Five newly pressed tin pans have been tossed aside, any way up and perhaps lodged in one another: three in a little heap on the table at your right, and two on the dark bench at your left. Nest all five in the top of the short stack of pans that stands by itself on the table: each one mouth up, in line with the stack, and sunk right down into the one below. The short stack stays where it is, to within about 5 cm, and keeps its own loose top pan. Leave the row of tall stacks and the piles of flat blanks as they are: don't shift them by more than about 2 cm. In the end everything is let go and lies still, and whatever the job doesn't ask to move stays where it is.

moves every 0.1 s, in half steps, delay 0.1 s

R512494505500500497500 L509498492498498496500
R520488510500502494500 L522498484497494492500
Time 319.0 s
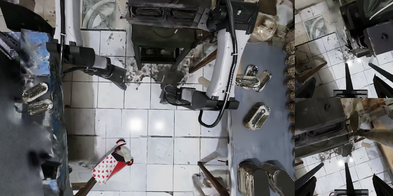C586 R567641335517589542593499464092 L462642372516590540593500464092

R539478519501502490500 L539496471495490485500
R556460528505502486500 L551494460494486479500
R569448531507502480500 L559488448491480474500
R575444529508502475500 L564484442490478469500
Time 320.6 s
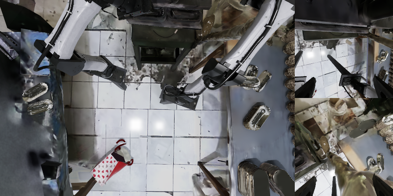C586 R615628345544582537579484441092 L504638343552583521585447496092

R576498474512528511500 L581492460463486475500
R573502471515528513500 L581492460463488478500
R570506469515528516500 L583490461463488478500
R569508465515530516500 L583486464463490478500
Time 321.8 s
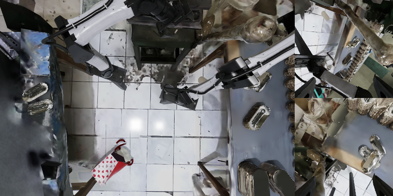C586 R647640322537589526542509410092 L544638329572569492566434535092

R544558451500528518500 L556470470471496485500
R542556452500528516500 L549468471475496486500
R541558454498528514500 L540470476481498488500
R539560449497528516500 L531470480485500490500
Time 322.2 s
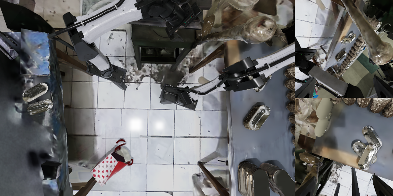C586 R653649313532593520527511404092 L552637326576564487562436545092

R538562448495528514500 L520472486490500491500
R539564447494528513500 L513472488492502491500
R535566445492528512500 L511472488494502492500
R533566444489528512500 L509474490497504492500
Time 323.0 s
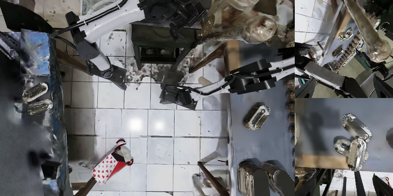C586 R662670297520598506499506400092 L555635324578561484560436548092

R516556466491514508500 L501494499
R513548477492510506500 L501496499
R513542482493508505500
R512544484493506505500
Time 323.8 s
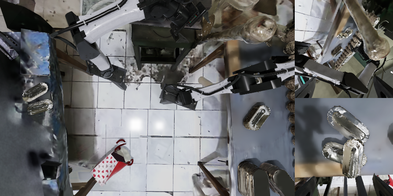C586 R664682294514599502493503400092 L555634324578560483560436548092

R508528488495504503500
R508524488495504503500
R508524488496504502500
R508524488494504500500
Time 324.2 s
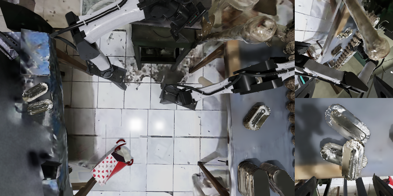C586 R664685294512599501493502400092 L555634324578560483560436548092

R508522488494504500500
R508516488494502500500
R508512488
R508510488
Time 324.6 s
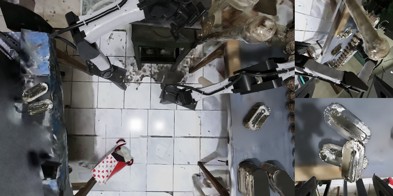C586 R664686294512599501493502400092 L555634324578560483559436548092

R508510488
R508510488
R506508490
R504504493
R503502497
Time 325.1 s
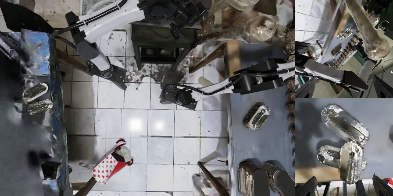C586 R665688293512599499492500400092 L555634324578560483559436548092

hold
hold
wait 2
R489506504
R476510506
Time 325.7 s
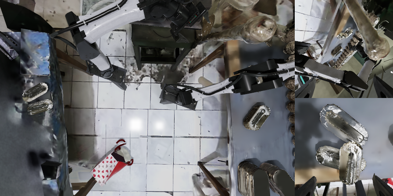C586 R665688293512599498492499400092 L555634324578560483559436548092

R454514507
R444502509502500494500
R440490508503500487500
R435490510503500487500
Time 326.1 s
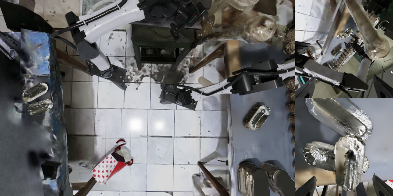C586 R656697291510599498491499400092 L555634324578560483559436548092

R435504507501502490500
R438516504502502491500
R456524504501502493500
R472524505501502493500
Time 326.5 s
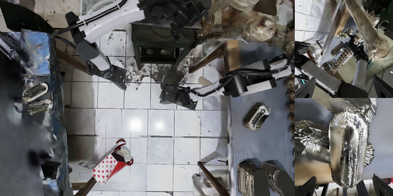C586 R647705290512599497489499401092 L555634324578560483559436548092

R491520508501500493500
R498516509
R504510511
R501512508
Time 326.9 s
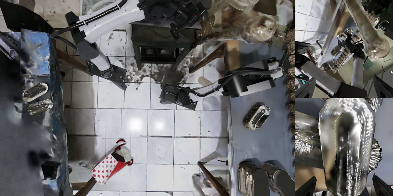C586 R647708290515599498489499401092 L555634324578560484559436548092

R498516506
R497516503
R497514500500500503500
R498508496
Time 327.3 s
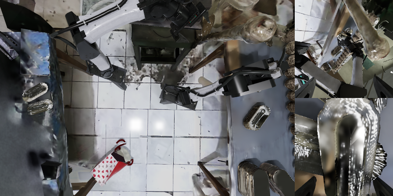C586 R647711290515599498489499401092 L555634324578560484559436548092

R499504499500500500460
R500500500501500499460
R497500500500500500460
R497498500500500500460
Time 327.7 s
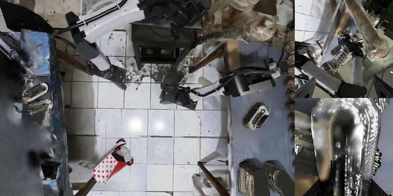C586 R648712290515599498489499401067 L555634324578560484559436548092

R497498500500500500460
R497498500500500500460
R497484500
R497470500
R500446500
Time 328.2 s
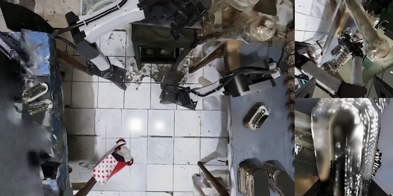C586 R647712290514599498489499401067 L555634324578560484559435548092

R504422501
R517416507502500491490
R530412511506500484490
R530428511506500484490
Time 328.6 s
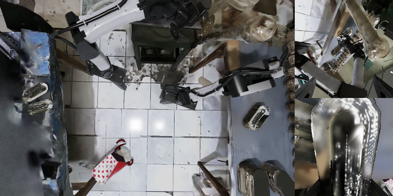C586 R645706289509600496489497401067 L555634324578560484559435548092

R525444508505500486490
R522454509506500487490
R520456507505500488490
R517456507505500488490
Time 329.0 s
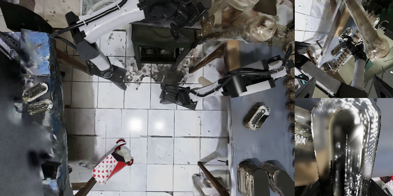C586 R645704289510599496489497401067 L555634324578560484559435548092

R520456507505500488490
R517464507505500488490
R512476505504500493490
R503492503
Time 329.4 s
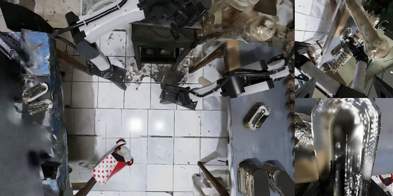C586 R647699290515599498489499401067 L555634324578560484559435548092

hold
hold
hold
R489498504501492499490 L489500504497502503500
R479492503503486500490 L478498510496502504500
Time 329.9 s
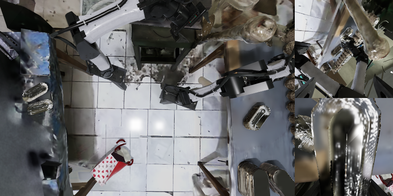C586 R648699290515599498489500401067 L555634324578560484560436548092

R459486504504474498490 L461494517490504505500
R438490504504462498490 L451492526488506505500
R422494506504452498490 L439488529485508502500
R418492508504446498490 L435480525484510500500
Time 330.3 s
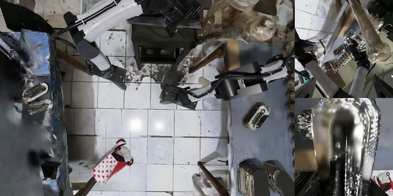C586 R640693290520598504505503400067 L546635329574565479564445554092

R414492510505444497490 L432478523481510497500
R414494512507442495490 L433472521481510494500
R413498514505440494490 L433470518480508493500
R413498517505440494490 L434468517480506490500
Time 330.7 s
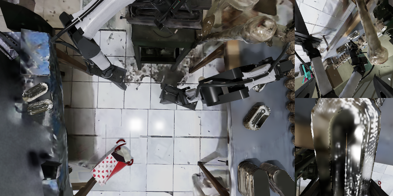C586 R629688290523597512526506404067 L536633333571564473565453559092

R413500519505438494490 L434468517477502487500
R412502521505438494490 L434468517476498484500
R408506520505438494490 L444468509479494481500
R408506520505440494490 L451468502483492480500
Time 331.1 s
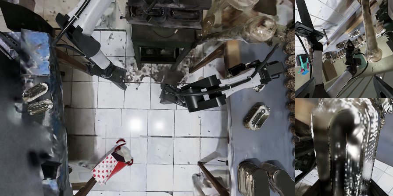C586 R618683291527594522551506414067 L526631339574559469561460568092

R411506522504440493490 L473476479489496482500
R411506525504440493490 L496490465493500486500
R412506527504440493490 L508500467495502490500
R414506528505442491490 L506506466490502496500
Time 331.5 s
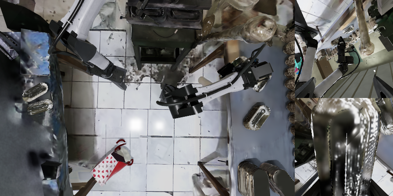C586 R605679293528590533572502431067 L524627337580552472555452568092

R418504529507442493490 L500508476487500499500
R420504530505442494490 L496508480489500501500
R423502533505442494490 L493508486490500502500
R423500536505442494490 L493506486492500501500
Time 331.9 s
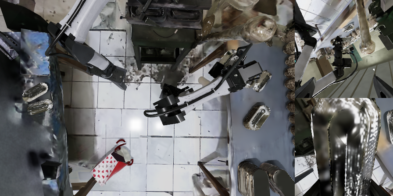C586 R593673298526585545590496456067 L525627336581552471555454569092

R427498537505444494490 L493506486492502501500
R432494538505444494490 L493506486493502499500
R436488539505446494490 L495504488494502500500
R440480541505446491490 L497500492
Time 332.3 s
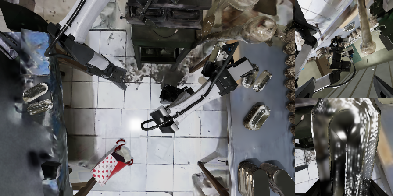C586 R584671302519582554597491478067 L524628335580551470555455570092

R444470542508446491490 L498500496
R444464542509446490490 L498500496
R444466542509446490490
R443466543509446490490
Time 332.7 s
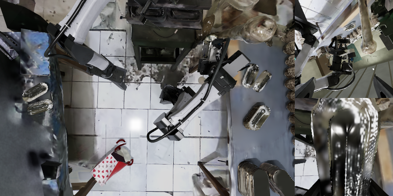C586 R575665308510578561599484504067 L524628335580551469555456570092

R443466540509448490490
R444466542508448491490
R444466542508448491490
R445468544509448490490
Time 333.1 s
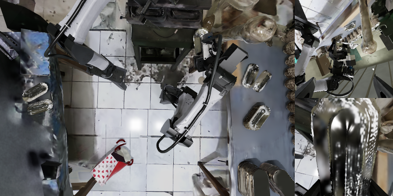C586 R566657314497574567592476531067 L524628334580551469555456571092

R442468545509446490490
R440466543511448488490
R440466543511448488490
R443468540511452488490
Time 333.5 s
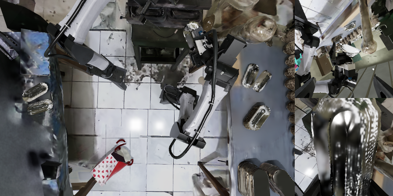C586 R558651319486571569581468550067 L524628334580551469555456571092

R458480532506464490490
R462486528505468491490
R466488526504472493490
R469488526507472493490
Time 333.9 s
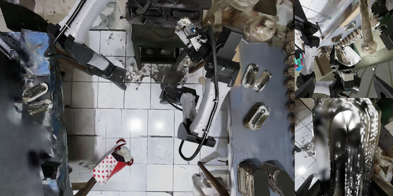C586 R552647322478569569569462561067 L524628334580551469555456571092

R477494520504480496490
R477496517501482496490
R476494519503482497490
R477496520503482497490
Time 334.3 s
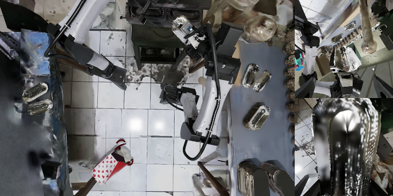C586 R550645324474568569563458565067 L524628334580551469555456571092

R478498518501482496490
R481498515503486497490
R480498517503486497490
R480498517503486497490
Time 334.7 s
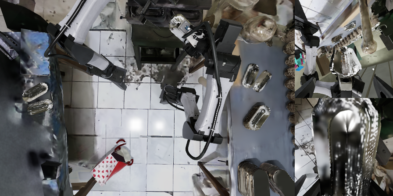C586 R548644325472567569560456567067 L524628334580551469555456571092

R484500515500488497490
R488502513499490499490
R489506512499492499490
R491506510499492499490
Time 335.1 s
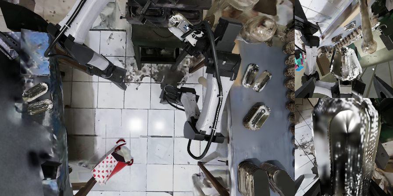C586 R547643326471567569557455568067 L524628334580551469555456571092

R491508508499494499490
R491508508499494501490
R493506507
R495506506
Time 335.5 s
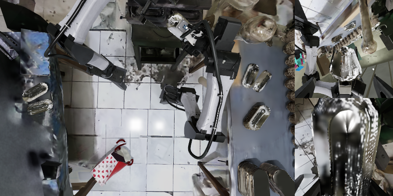C586 R546643327470567568556454569067 L524628334580551469555456571092

R495506503
R497504500
R499504499
R499504499
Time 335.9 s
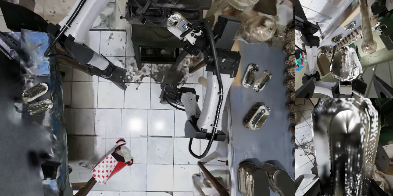C586 R546643327469567568555455570067 L524628334580551469555456571092

R500504500
R501506499
R501504499
R500506500
R500506500
R501506499
R501506499
R501504501
hold
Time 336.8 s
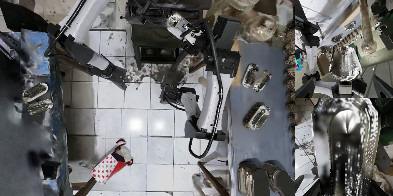C586 R546644327469567567555455570067 L524628334580551469555456571092

hold
L510502495498502496500
L519506490497504495500
L532510485497506495500
L536512481493504496500
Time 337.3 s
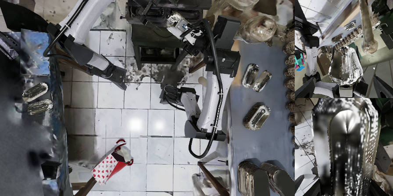C586 R546644327469567567555455570067 L527629333580550467556454569092

L526508486494502498500
L521508489494498500500
L519506493
L519506493
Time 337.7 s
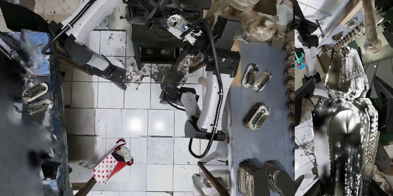C586 R546644327469567567555455570067 L531631330580548465557454568092

L517508496
L515508498
L513506498
L511504499
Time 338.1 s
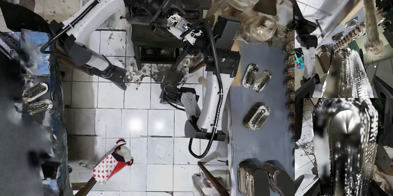C586 R546644327469567567555455570067 L534633329580548465557455569092

L511504499
L510502501
L508502499
L506498502
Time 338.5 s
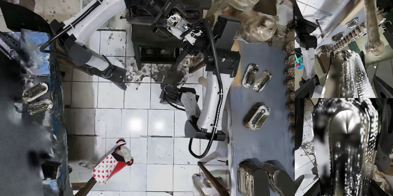C586 R546644327469567567555455570067 L535634329580549465557456569092

L503498503
L503496503
L503496503
L503496503
